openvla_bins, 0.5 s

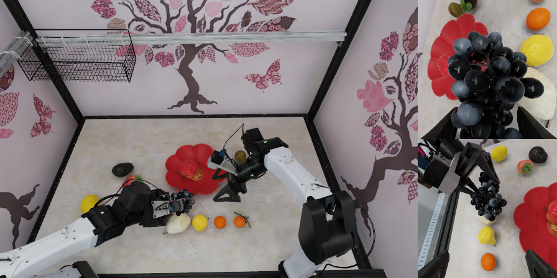R 24 154 778, -79 51 34, -2 -58 82, 91. L -139 219 816, 52 4 85, 18 97 -15, 66. Camera 889, 0 -64 -77

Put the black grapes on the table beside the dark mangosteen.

125 128 127 126 124 126 249 140 126 123 141 133 143 68
